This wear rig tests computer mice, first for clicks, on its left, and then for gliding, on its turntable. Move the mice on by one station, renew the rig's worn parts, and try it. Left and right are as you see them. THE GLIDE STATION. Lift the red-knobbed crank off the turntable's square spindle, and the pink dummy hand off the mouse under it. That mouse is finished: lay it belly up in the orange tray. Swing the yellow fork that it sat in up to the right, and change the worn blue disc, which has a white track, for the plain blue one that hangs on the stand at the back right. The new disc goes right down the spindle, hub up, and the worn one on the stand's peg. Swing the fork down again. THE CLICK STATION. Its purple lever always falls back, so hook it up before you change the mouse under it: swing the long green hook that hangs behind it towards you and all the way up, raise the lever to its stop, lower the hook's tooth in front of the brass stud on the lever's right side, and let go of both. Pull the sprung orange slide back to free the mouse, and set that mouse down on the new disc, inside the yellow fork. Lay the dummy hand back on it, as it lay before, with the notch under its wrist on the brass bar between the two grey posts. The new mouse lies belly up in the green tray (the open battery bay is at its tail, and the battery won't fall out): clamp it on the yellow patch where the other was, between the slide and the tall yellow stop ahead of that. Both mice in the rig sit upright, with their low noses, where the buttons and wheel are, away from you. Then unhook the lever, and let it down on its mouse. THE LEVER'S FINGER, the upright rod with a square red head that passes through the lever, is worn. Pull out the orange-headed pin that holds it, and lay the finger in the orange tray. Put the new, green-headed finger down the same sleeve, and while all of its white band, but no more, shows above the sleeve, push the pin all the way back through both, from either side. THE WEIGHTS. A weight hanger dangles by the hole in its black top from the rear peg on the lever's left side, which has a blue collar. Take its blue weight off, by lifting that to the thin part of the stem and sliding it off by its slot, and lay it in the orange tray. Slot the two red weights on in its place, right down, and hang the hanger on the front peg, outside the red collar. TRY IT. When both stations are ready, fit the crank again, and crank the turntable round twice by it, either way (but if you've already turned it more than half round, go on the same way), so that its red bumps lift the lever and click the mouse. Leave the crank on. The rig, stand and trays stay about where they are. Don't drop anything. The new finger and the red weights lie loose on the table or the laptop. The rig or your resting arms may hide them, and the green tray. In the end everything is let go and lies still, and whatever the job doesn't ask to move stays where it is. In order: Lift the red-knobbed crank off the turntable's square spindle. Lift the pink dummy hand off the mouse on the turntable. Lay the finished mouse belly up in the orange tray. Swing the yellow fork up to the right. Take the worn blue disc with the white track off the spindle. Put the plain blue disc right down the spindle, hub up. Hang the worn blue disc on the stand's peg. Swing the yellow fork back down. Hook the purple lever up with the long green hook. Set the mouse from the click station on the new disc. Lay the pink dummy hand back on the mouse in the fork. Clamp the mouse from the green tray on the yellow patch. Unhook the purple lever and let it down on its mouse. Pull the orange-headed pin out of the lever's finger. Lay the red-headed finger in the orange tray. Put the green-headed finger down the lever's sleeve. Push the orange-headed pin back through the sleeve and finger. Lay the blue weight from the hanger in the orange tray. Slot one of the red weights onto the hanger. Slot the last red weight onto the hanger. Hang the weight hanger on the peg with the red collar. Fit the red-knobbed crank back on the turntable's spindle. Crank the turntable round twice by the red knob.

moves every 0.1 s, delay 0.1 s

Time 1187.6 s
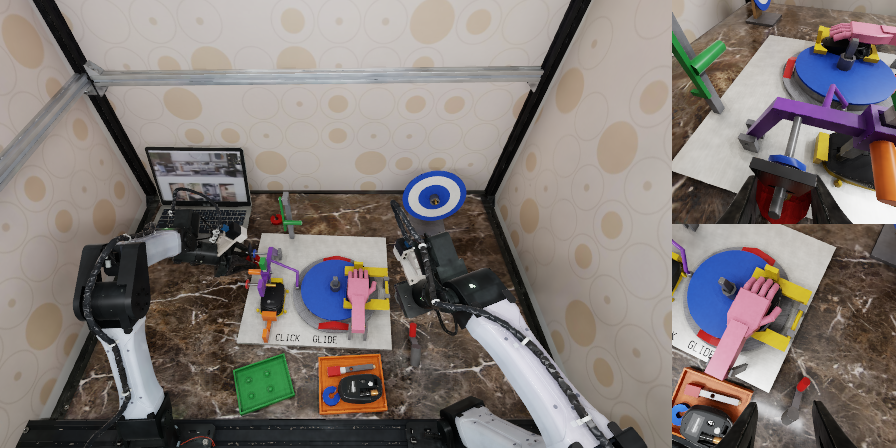C549 R539676347482586548592498539042 L441703390587548511516494401040

L499499502
L499499502
L499499502
L499499501
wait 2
L499500502
L499500502
L499500502
hold
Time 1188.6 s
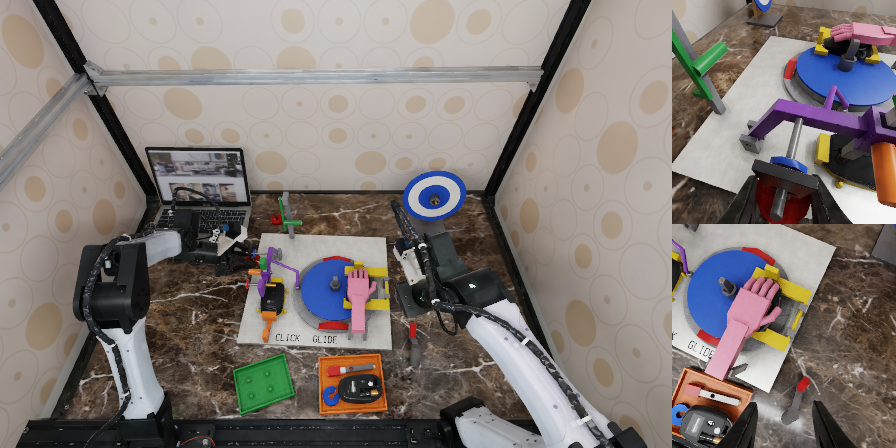C549 R539676347482586548592498539042 L441702390587548512516495401040

hold
hold
hold
hold
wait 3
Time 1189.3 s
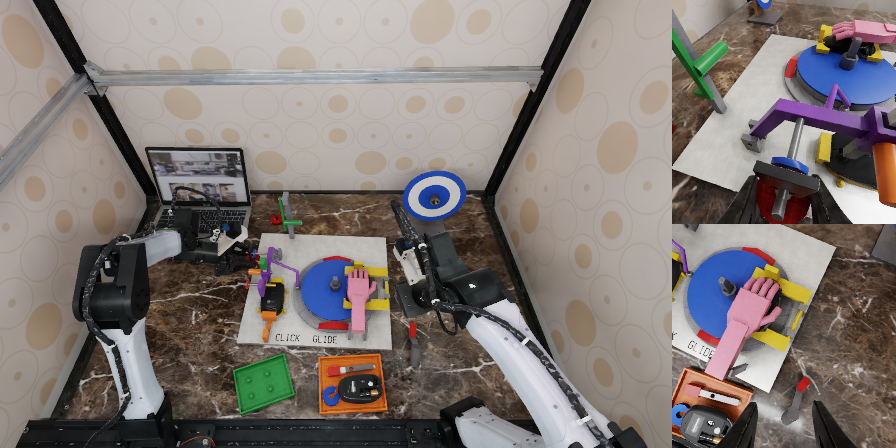C549 R539676347482586548592498539042 L441702390586549512517496401040

hold
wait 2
L500504500
L500509500
L500514500
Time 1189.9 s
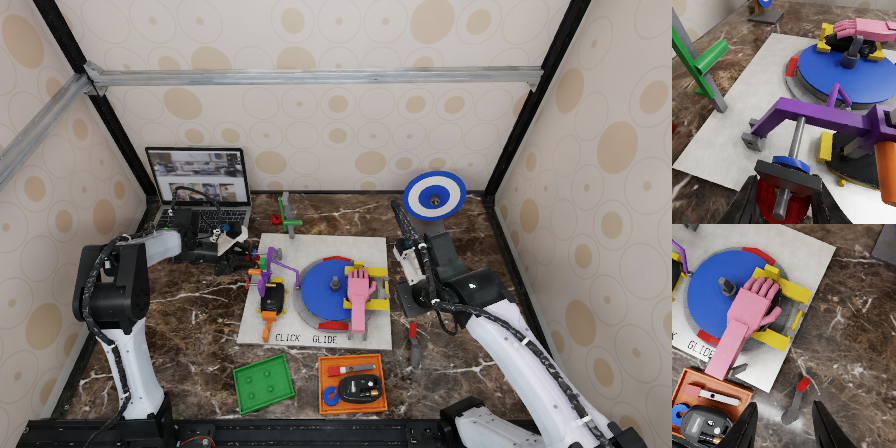C549 R539676347482586548592498539042 L441702390586549513517496401040

L500519499
L501522498
L501526498
L501524498497501500500
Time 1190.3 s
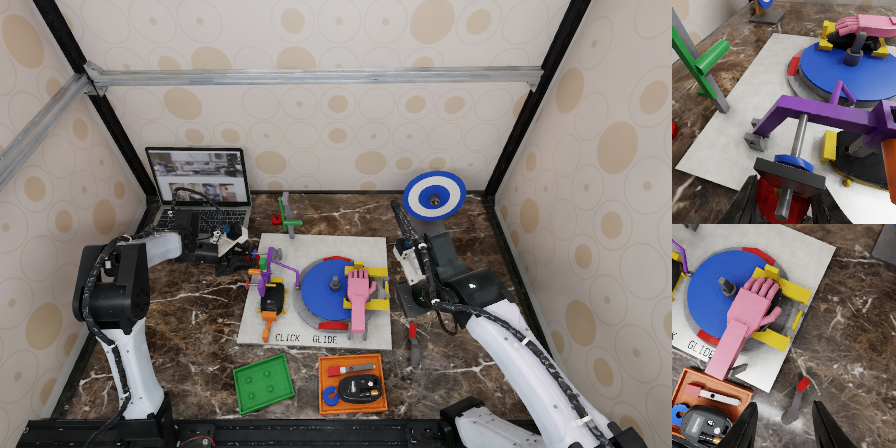C549 R539676347482586548592498539042 L441703391586549514517499401040

L500523498496501500500
L500520497496501500517
L500519497496500500517
L500518497496500500511
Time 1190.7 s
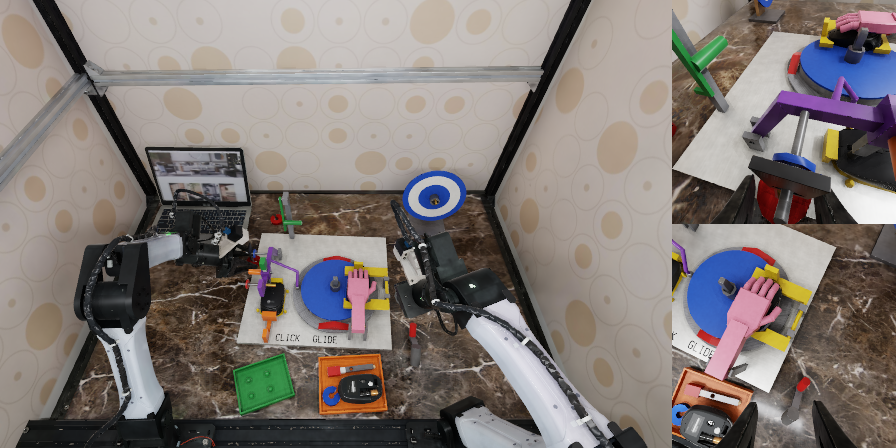C549 R539676347482586548592498539042 L441705391586549514517500401050

L500519497496500500500
L500519496495501500500
L500519496495501500500
L489517493495500500500
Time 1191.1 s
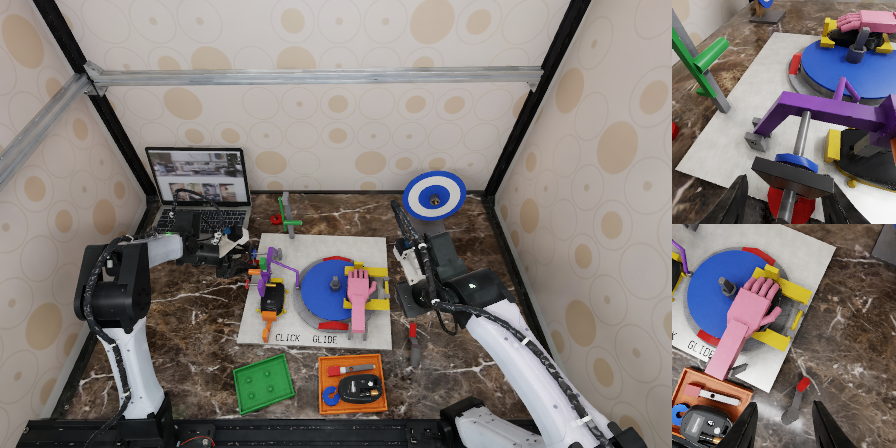C549 R539676347482586548592498539042 L441705391586549515517501401056

L478514491494500500500
L468509488495501500500
L459504488495501500500
L467484494496498500500
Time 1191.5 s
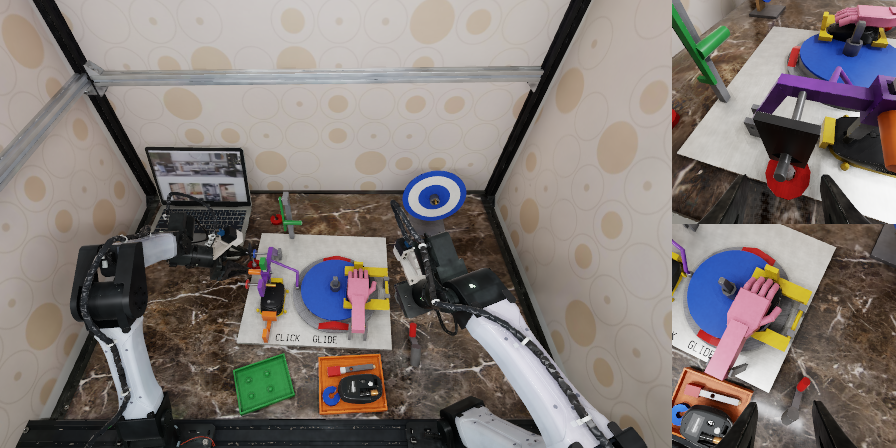C549 R539676347482586548592498539042 L435705390585550515518499402056

L480469498495496499500
L497455505494492499500
L506440514495489500500
L510443524495484502500
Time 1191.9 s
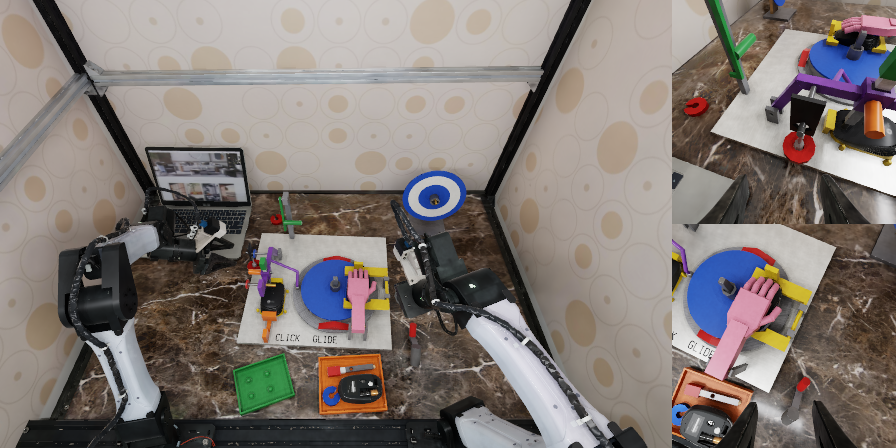C549 R539676347482586548592498539042 L428695391584551519523498403056

L511455529493481502500
L510479534491477502500
L508493540490473503500
L508503546492471504500
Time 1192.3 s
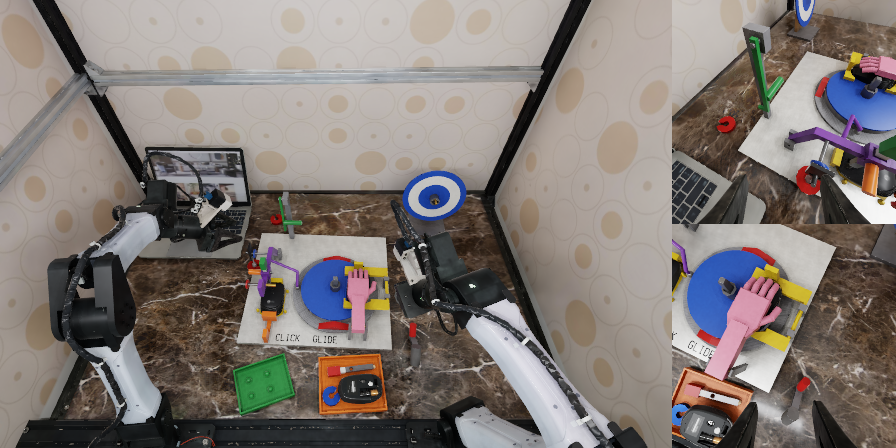C549 R539676347482586548592498539042 L433681398579554530538495408056

L508506551494469504500
L505507549497472504500
L501511546498475503500
L498517542497477503500
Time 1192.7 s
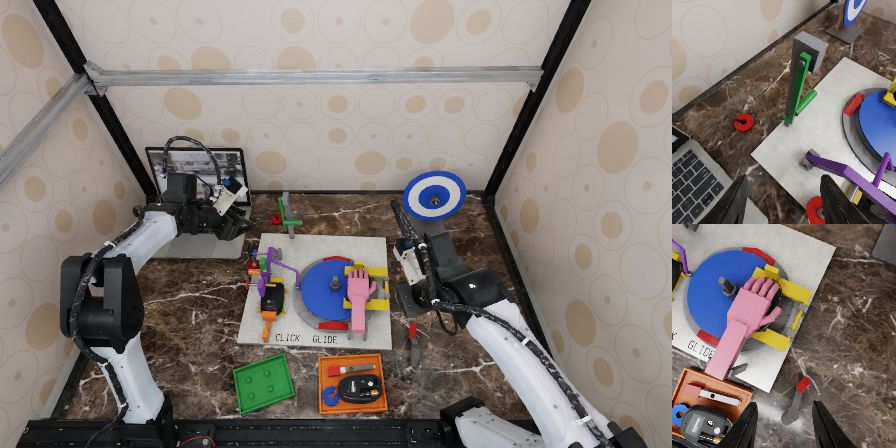C549 R539676347482586548592498539042 L439680407567560543559492419056

L498522539497479503500
L499523538497480503500
L502522539498480503500
L503521539498480503500
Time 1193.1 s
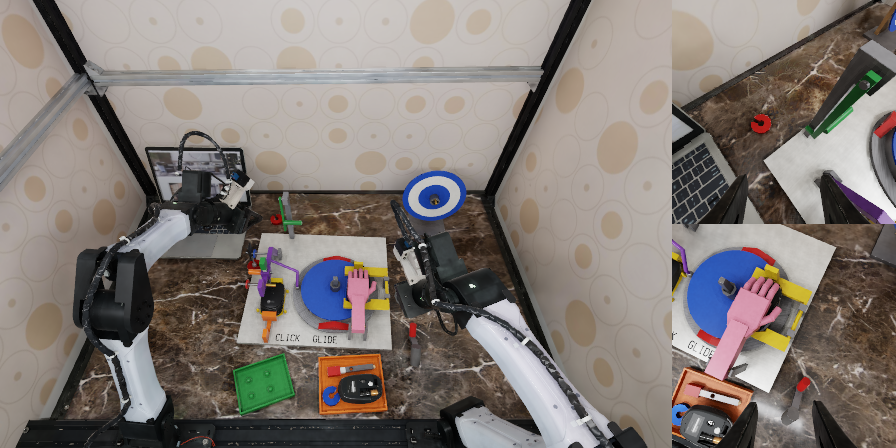C549 R539676347482586548592498539042 L441684415557564552573491432056

L503521539498480503500
L501521537498480504500
L500522536498481504500
L499522534498481504500
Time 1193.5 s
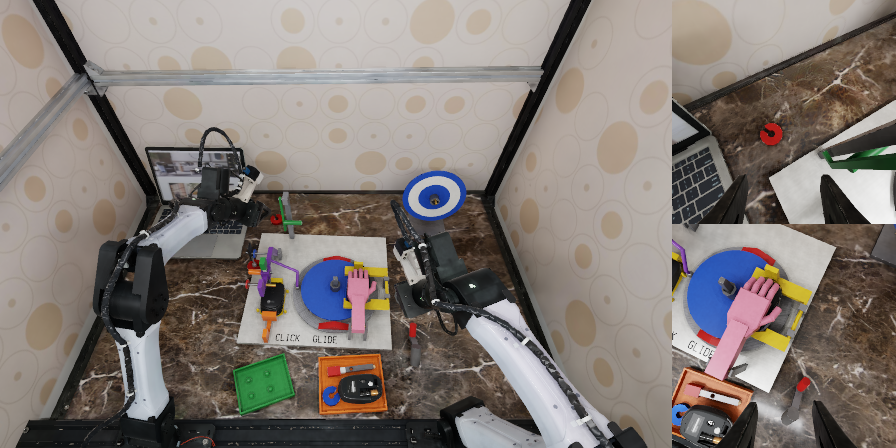C549 R539676347482586548592498539042 L444688423546566559583492444056

L499524532497481504500
L500531531496481504500
L500537529496482504500
L499539524496484504500
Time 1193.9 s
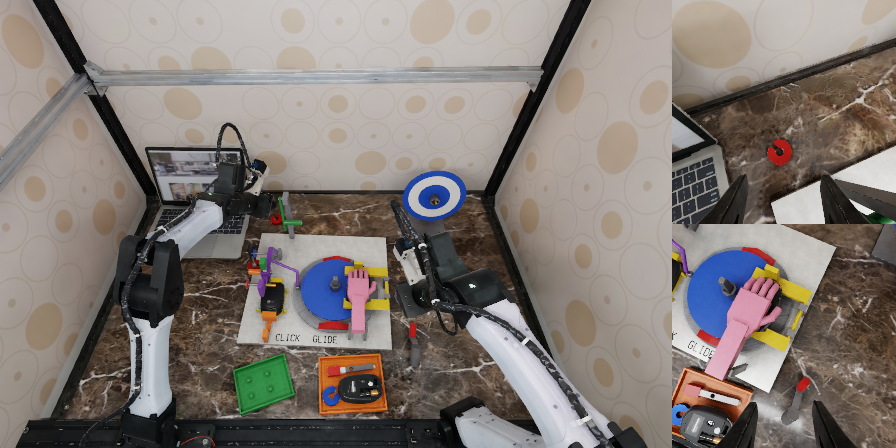C549 R539676347482586548592498539042 L448690431536567564590493457056

L496540517496488503500
L495536513497492503500
L494531512498494502500
L496527512500496502500
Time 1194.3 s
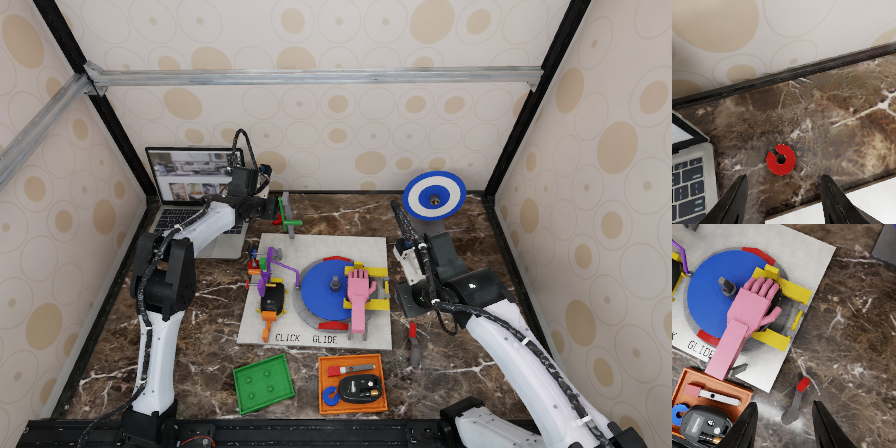C549 R539676347482586548592498539042 L449698434529571564593494465056

L497524512501497502500
L498523512501497501500
L498524511501497501500
L499525511501497501500
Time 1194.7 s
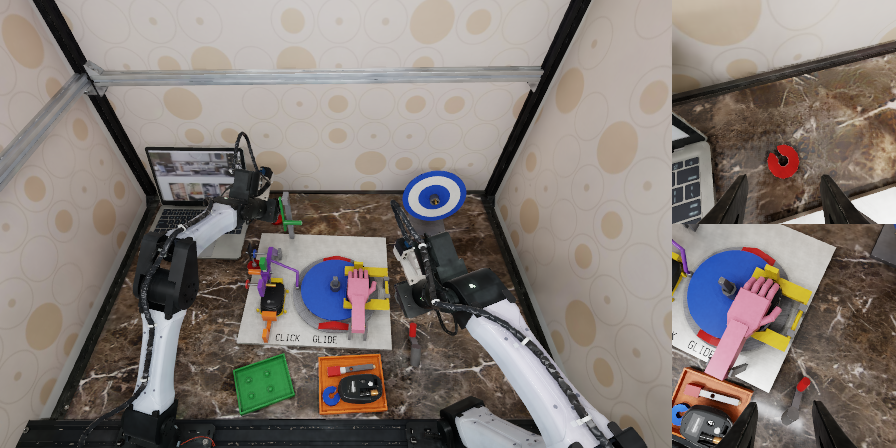C549 R539676347482586548592498539042 L449701435528571565594494466056

L499525510501498502500
L498523509
L498521508
L497520507
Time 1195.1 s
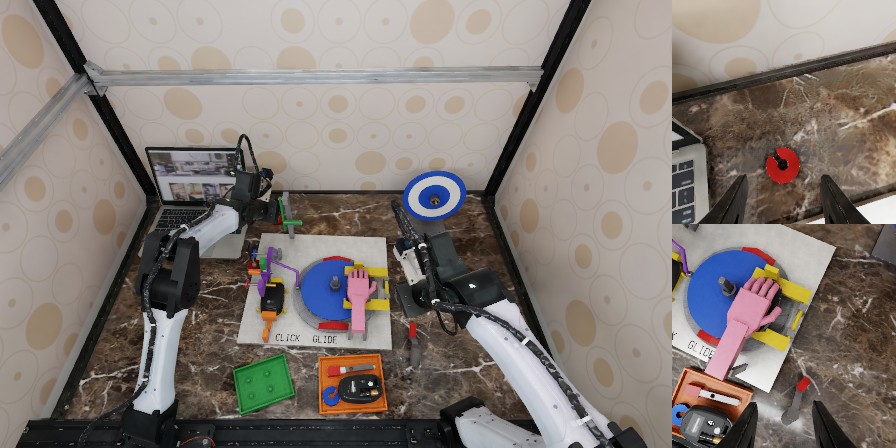C549 R539676347482586548592498539042 L449702436528571565594493467056

L497520507
L497520507
L497521506
L497520506
L497520506
L497520506500498502500
L497521506
L497521506499498502500
L497521506499498502500
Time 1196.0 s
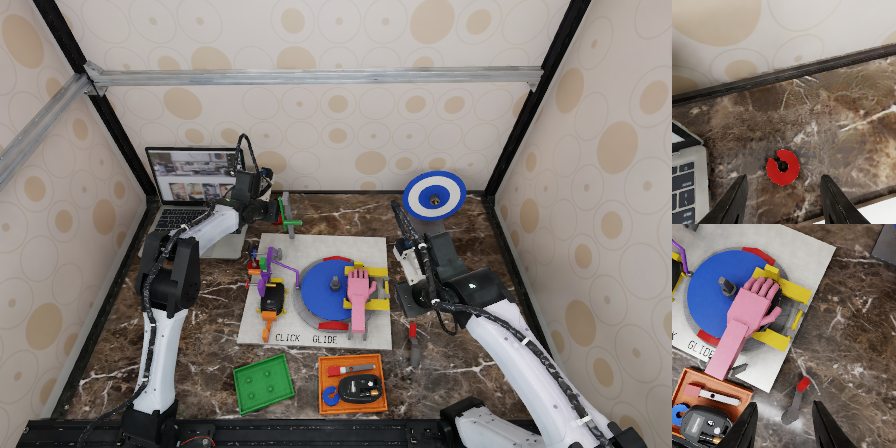C549 R539676347482586548592498539042 L449702436528570566594494467056

L497521506499498502500
L497521506499498502500
L497521506499498502500
L497521506499498502500
L497518505
L498508504
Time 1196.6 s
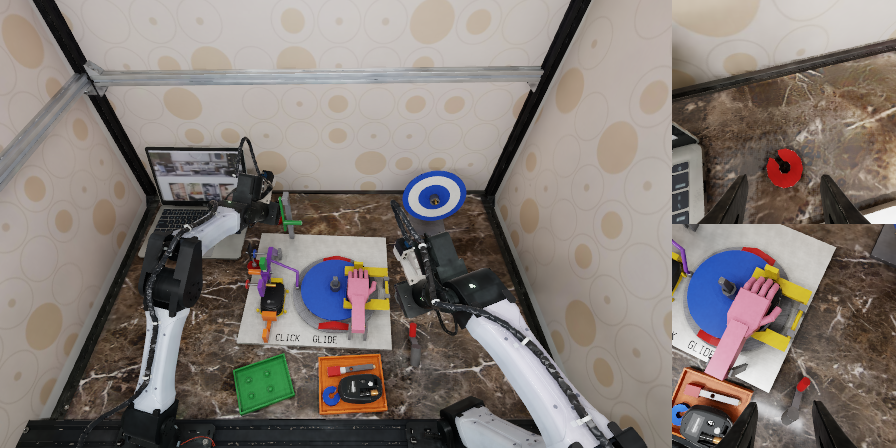C549 R539676347482586548592498539042 L449707437527572564594494468056

L499497504
L500491505503499500500
L500492504
L500492504
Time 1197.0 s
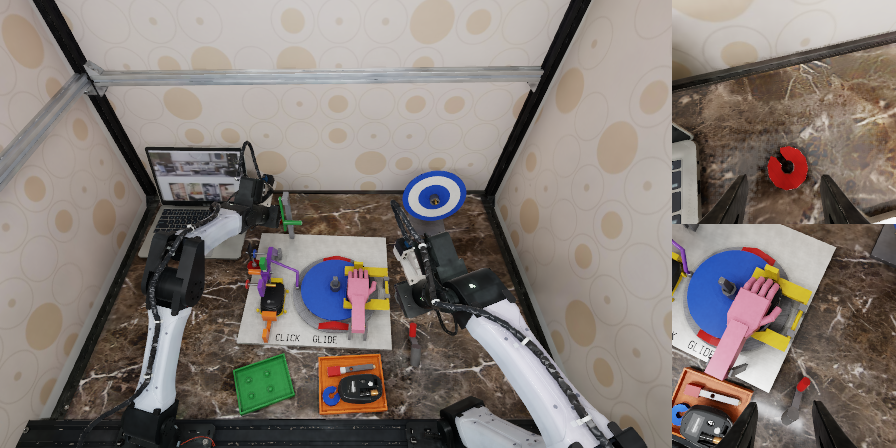C549 R539676347482586548592498539042 L448709437525572564595495468056

L501493503
L501493503
L501493503
L502502504
L503508505
L503514506
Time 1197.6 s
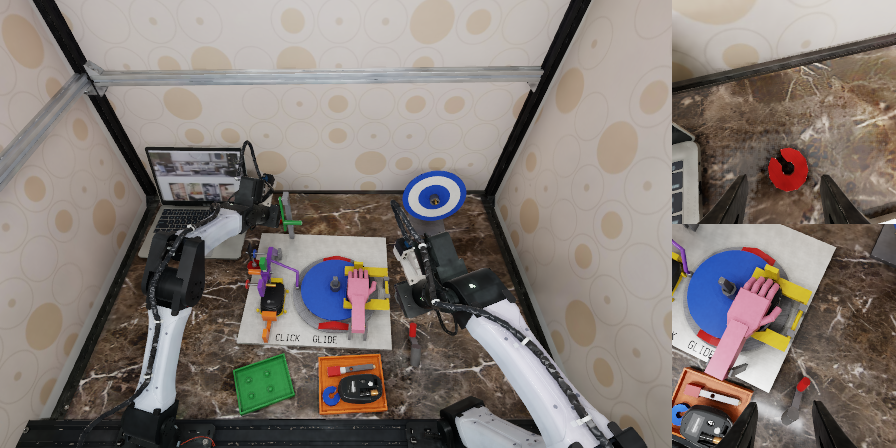C549 R539676347482586548592498539042 L448709437525572565595495469056

L503515504
L502514503
L502510503
L502508504
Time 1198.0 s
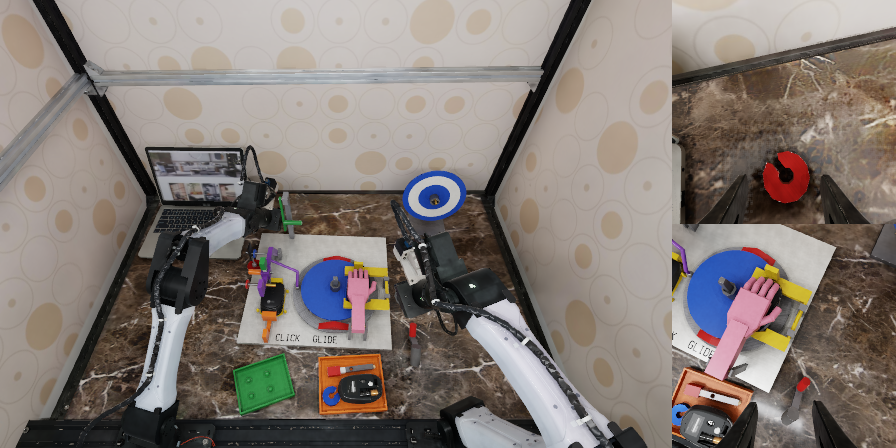C549 R539676347482586548592498539042 L449714438525572565595495469056

L502509503
L502511502
L501511502
L501509502
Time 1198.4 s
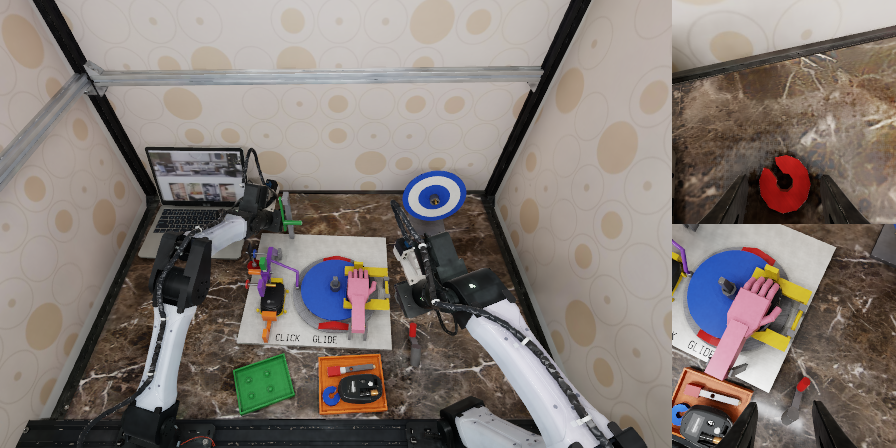C549 R539676347482586548592498539042 L450716439525571565595495469056

L501507502
L500505501
L500502501
hold
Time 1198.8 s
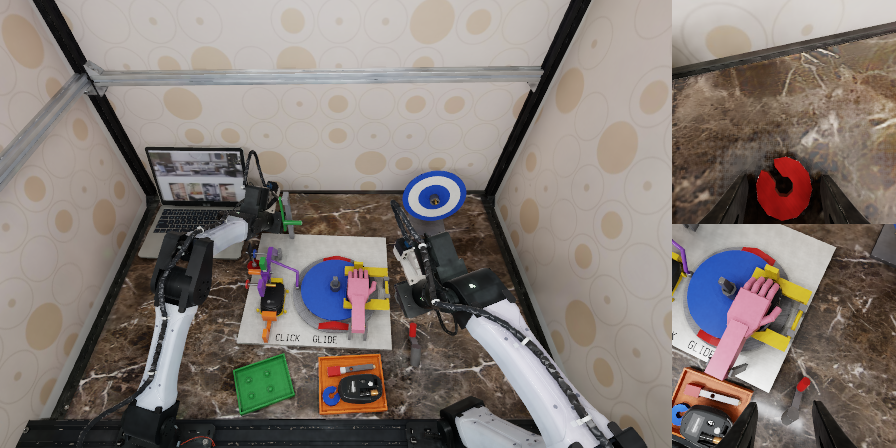C549 R539676347482586548592498539042 L450718439525571565595495469056

hold
L500501500500500500495
L500501500500500500495
L500501500500500500490
L500502500500500500490
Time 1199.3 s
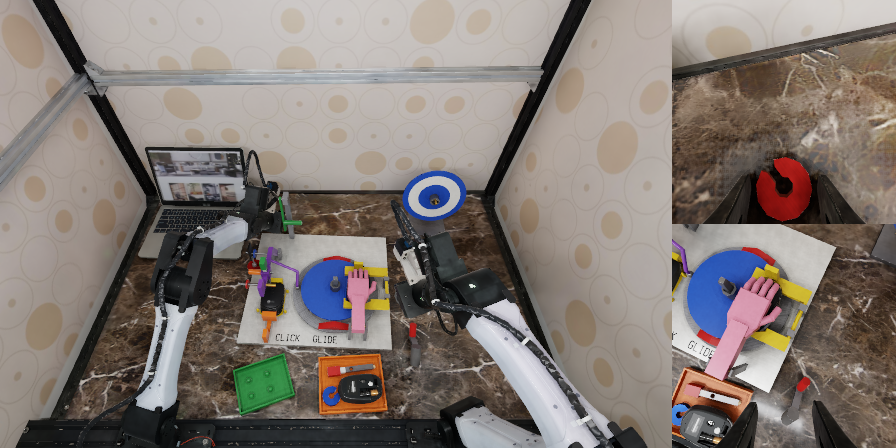C549 R539676347482586548592498539042 L450718439525571565595495469050

L500501500500500500490
L500502500500500500490
L500502500500500500490
L500502500500500500490
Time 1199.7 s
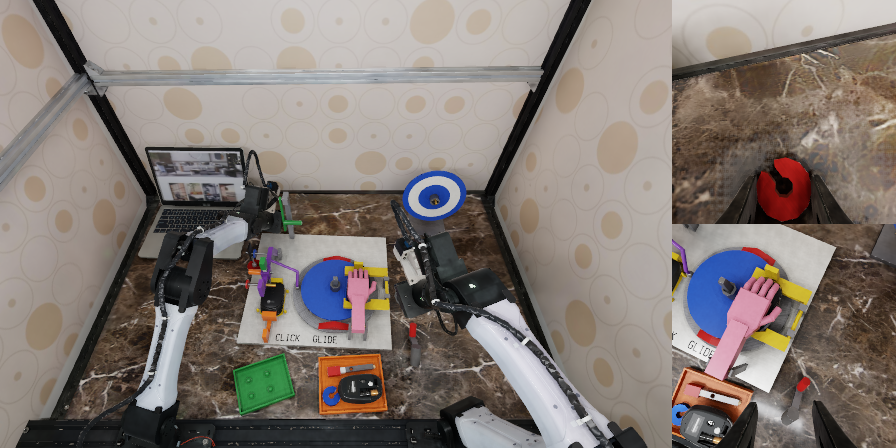C549 R539676347482586548592498539042 L450718439525571565595495469041

L500501500500500500495
L500502500500500500495
L498488498500500500495
L496475496500500500505
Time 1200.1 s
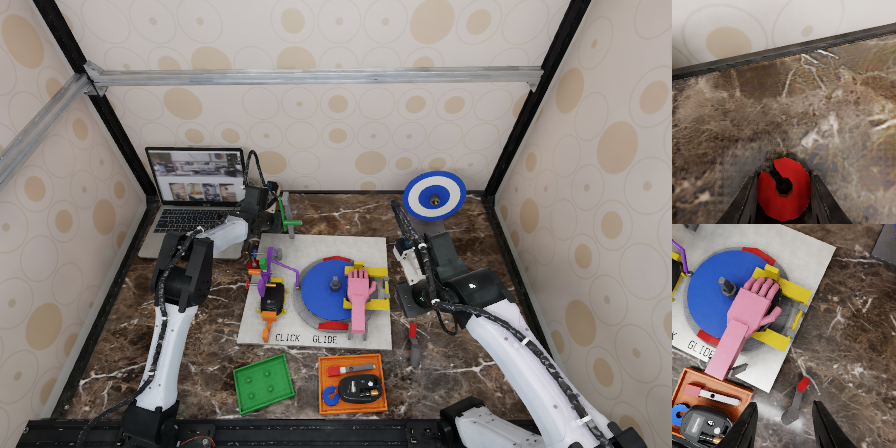C549 R539676347482586548592498539042 L450718439525571565595495469041

L493463491
L490450486500501500500
L483437470499506501500
L477430456499510502500
L470430445498513504500
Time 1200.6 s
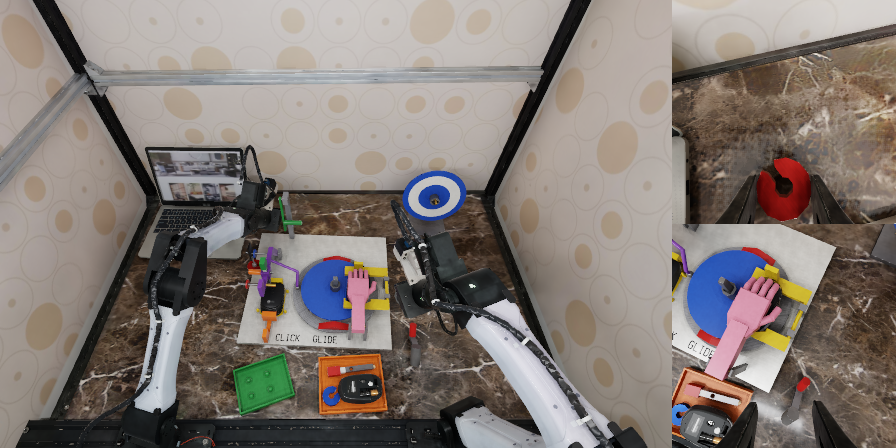C549 R539676347482586548592498539042 L448710434525573563595495468041

L468435441497516504500
L470444438496518505500
L473453434494520505500
L476464430493523505500
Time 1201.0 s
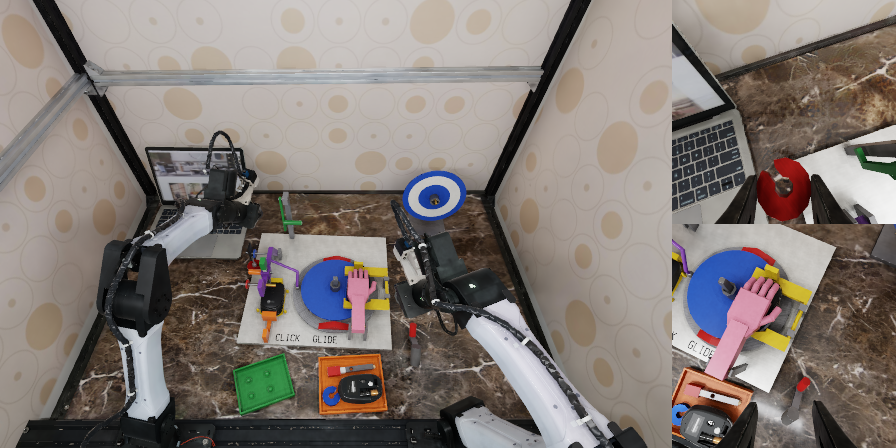C549 R539676347482586548592498539042 L437690420529575560591498458041

L479471428492525504500
L481482424492529503500
L484490420493533502500
L489498415494536499500
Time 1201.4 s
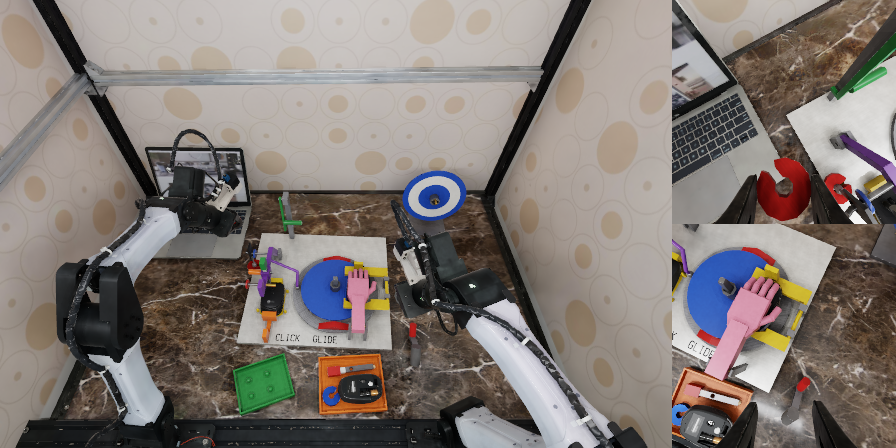C549 R539676347482586548592498539042 L428681403536579550581500442041

L494502411495539497500
L504511423498538494500
L513519436501536491500
L522532455503532489500
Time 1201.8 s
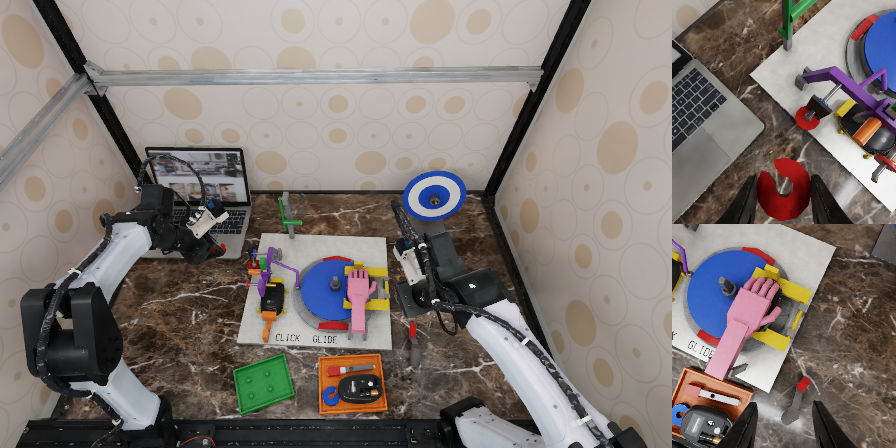C549 R539676347482586548592498539042 L422684383548581532561496421041

L527539468504529488500
L528535486506524488500
L528532498506519489500
L527519508506514491500
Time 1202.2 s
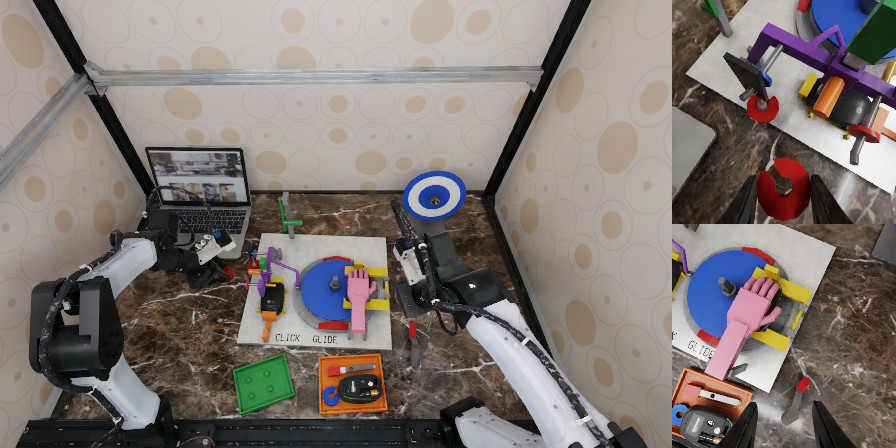C549 R539676347482586548592498539042 L427698376560578519540492409041

L527506512505510492500
L525496517504507493500
L523490521503505493500
L517488514502503493500
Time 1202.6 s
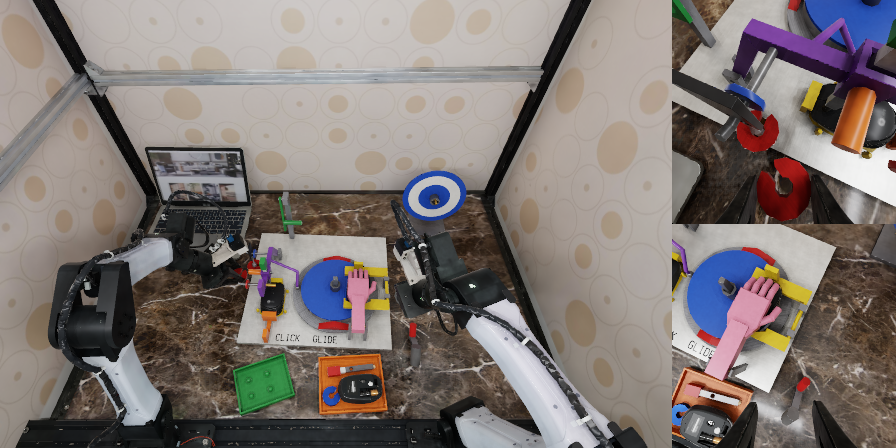C549 R539676347482586548592498539042 L433704381563576517532495405041

L512490503500502493500
L508492494498501494500
L507493493498502494500
L507493493498502494500
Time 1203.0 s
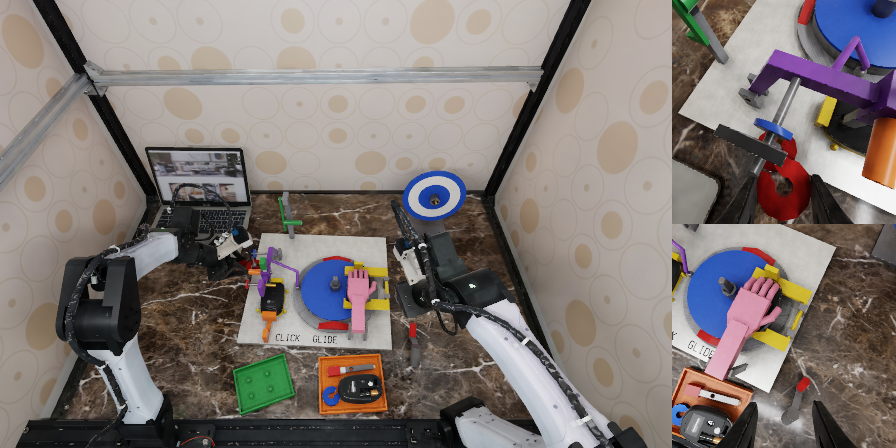C549 R539676347482586548592498539042 L435703385564575519531497405041

L507493492498502494500
L507493492498502494500
L507494492497502494500
L507494492497502494500
L507494492497502494500
L507494492497502494500
L507494492497502494500
L507494492497502494500
L506495492497502495500
L504496493498501497500
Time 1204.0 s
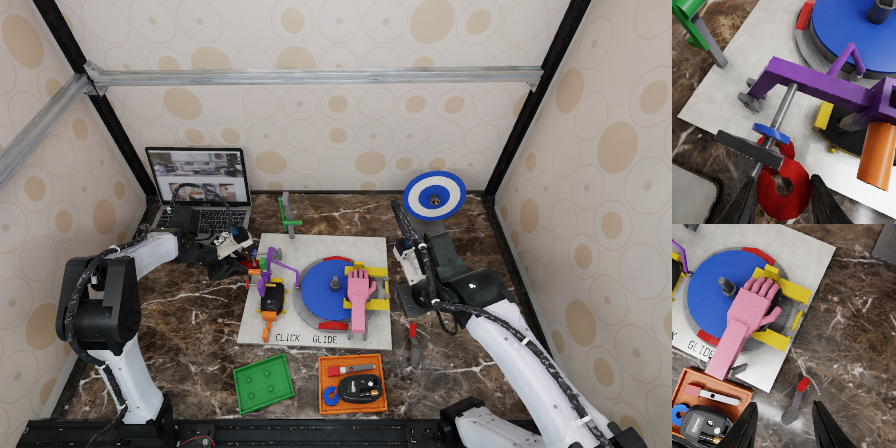C549 R539676347482586548592498539042 L436703385566573518530496405041

L502497495
L501497497
L501497497
L501498497
L501498497
L501498497
L501498497
L501498497
L500498497
L500498497
L500498498
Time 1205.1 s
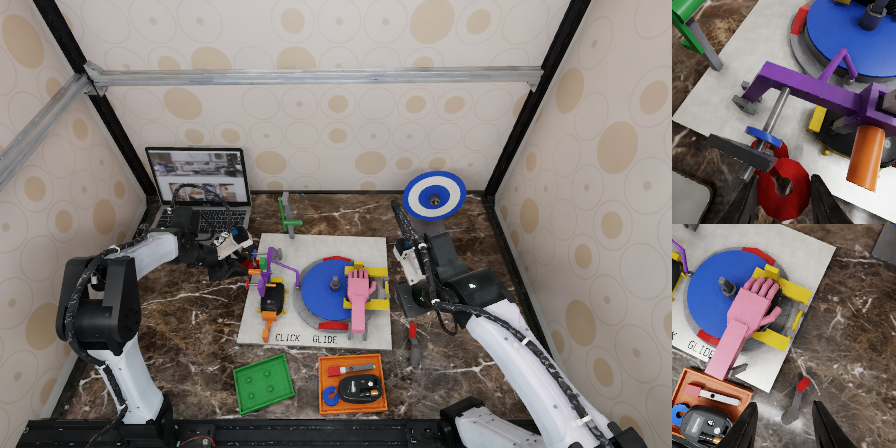C549 R539676347482586548592498539042 L437703384567572517530494405041

L500498498
L500498498
L501498500
L502497502
L504497504501501499500
L504497507
L504497509502502499500
